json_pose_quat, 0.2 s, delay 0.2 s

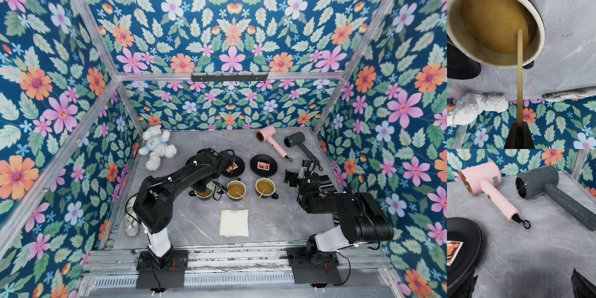R 369 -323 80, 91 -10 -41, -12 -99 -3, 96. L 276 186 149, 20 50 -84, -95 30 -4, 5. Camera -126 67 876, 64 -2 -77, -2 -100 0
{"right": {"position": [0.369, -0.323, 0.080], "rotation": [0.019, 0.838, -0.061, 0.543], "gripper": 0.096}, "left": {"position": [0.276, 0.186, 0.149], "rotation": [0.237, -0.571, 0.772, 0.148], "gripper": 0.005}}

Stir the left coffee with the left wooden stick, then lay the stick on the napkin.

{"left": {"position": [0.307, 0.196, 0.149], "rotation": [0.231, -0.589, 0.762, 0.139], "gripper": 0.000}}
